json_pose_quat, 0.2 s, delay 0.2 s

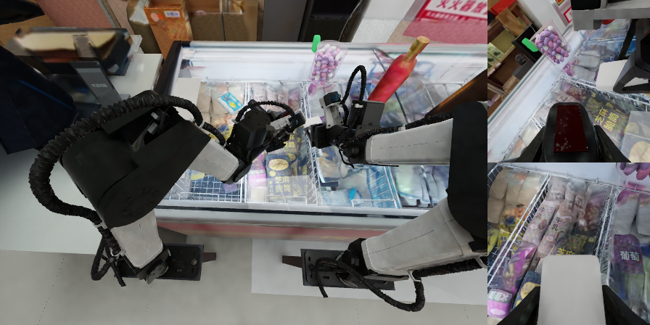R 400 -200 18, 71 27 -65, 32 -95 -3, 60. L 382 -80 76, 76 -57 -30, -63 -55 -54, 43. Camera 23 10 545, 42 3 -90, 4 -100 -2
{"right": {"position": [0.400, -0.200, 0.018], "rotation": [0.084, -0.898, -0.143, -0.407], "gripper": 0.060}, "left": {"position": [0.382, -0.080, 0.076], "rotation": [0.013, 0.654, -0.472, 0.591], "gripper": 0.043}}

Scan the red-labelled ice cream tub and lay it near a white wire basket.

{"right": {"position": [0.379, -0.185, 0.124], "rotation": [0.233, -0.849, -0.094, -0.465], "gripper": 0.056}, "left": {"position": [0.382, -0.079, 0.076], "rotation": [0.013, 0.653, -0.473, 0.591], "gripper": 0.020}}
